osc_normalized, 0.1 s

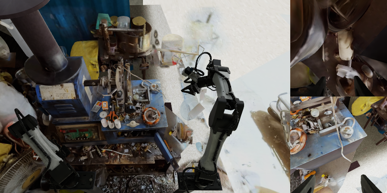R 469 -264 164, 26 71 -65, 94 -35 -1, 68. L 188 497 -208, 35 32 -88, 74 -68 4, 43. Camera -142 -29 933, 57 -1 -82, 0 -100 2

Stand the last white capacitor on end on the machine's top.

[0.000, 0.000, 0.000, 0.000, 0.000, 0.000, -0.44, -0.004, -0.004, -0.001, 0.000, 0.000, 0.000, 0.11]
